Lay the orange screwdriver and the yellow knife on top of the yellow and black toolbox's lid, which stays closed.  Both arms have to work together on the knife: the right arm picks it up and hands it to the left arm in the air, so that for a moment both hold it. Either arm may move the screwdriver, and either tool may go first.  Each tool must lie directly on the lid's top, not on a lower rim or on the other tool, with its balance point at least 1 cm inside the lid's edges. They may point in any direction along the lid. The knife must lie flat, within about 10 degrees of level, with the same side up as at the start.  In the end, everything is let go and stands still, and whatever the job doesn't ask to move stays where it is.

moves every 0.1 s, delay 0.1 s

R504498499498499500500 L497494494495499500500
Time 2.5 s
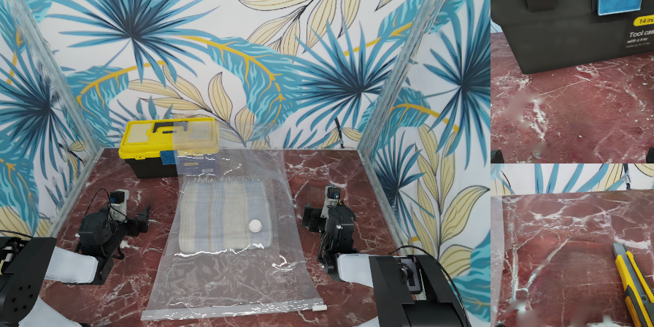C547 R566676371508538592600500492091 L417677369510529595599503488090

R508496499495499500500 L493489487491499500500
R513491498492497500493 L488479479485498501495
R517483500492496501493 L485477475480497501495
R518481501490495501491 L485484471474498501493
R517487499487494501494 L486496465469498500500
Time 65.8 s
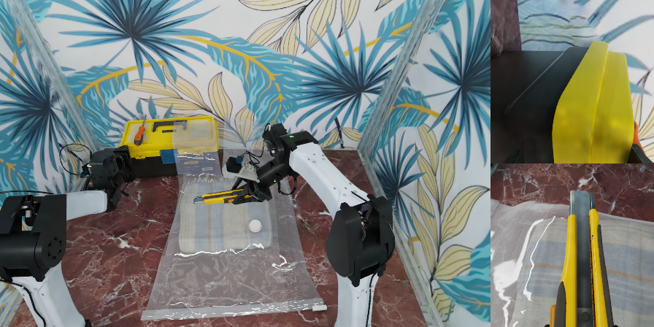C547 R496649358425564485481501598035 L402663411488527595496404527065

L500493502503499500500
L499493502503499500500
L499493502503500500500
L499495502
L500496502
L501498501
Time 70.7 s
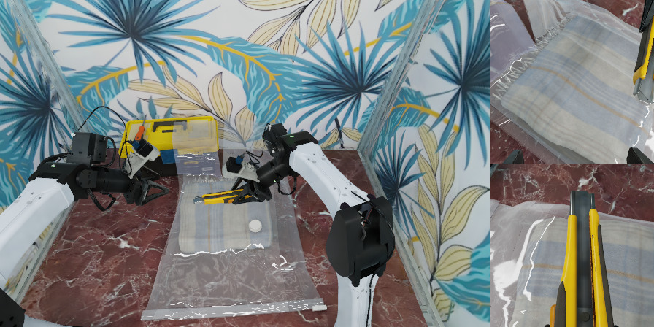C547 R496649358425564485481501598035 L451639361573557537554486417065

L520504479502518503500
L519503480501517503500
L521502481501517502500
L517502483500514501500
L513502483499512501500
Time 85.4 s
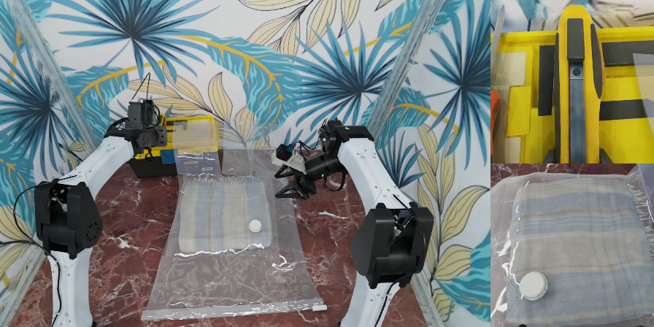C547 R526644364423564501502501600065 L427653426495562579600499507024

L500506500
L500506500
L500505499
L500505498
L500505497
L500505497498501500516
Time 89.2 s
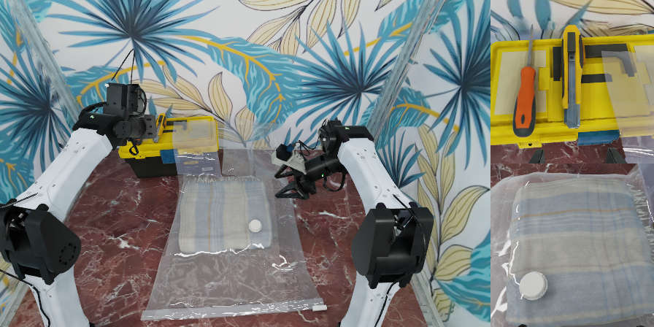C547 R526644364423564501502501600065 L428629409495561579600499507039

L500504500
L500503500
L500503500
L500504500
L500503500
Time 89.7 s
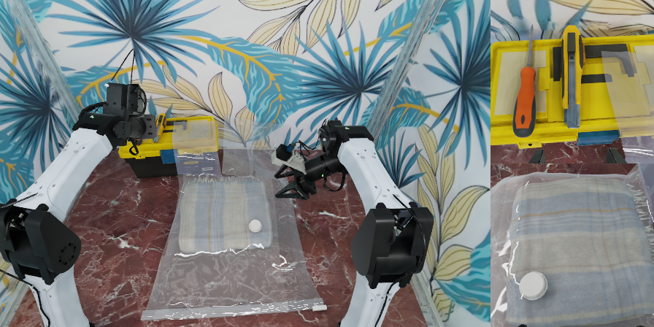C547 R526644364423564501502501600065 L428629409495561579600499507039

L500504500
L500503500
L500503500
L500503500
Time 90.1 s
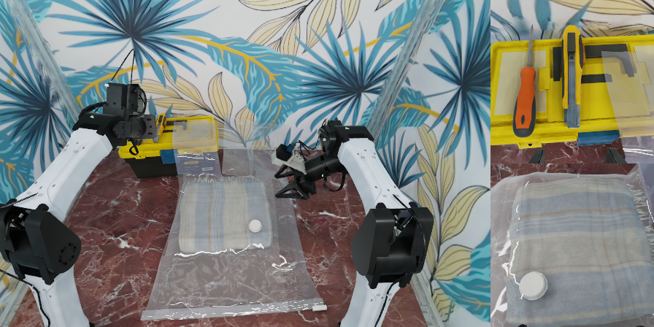C547 R526644364423564501502501600065 L428629409495561579600499507039

L500503500
L500503500
L500503500
L500503500
L500503500
L500503500
L500503500
done
